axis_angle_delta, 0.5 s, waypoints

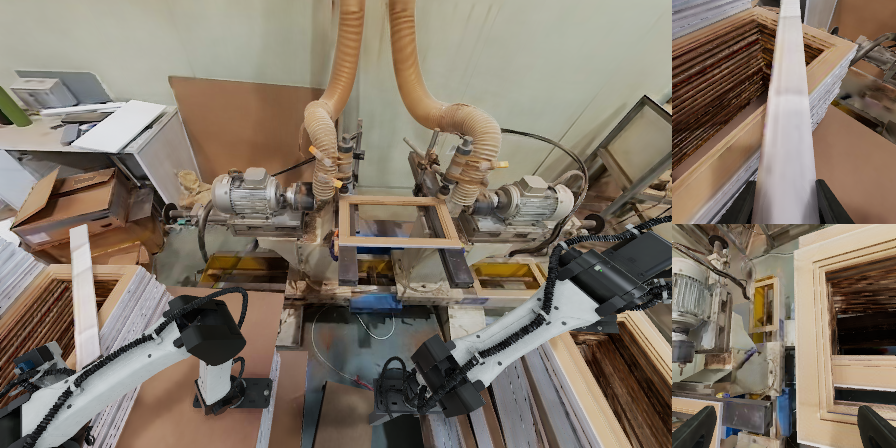R 131 -516 383, 30 -62 -72, -92 1 -39, 94. L 4 467 267, 68 53 -51, 63 -78 3, 41. Camera -111 -9 849, 66 -2 -75, 1 -100 3

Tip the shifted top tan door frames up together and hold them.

right position: 0.0 0.0 0.0; rotation: 0.80 0.47 -0.38 0.2
left position: 0.4 0.1 1.1; rotation: 0.88 -0.40 -0.24 2.3; gripper: 0.0
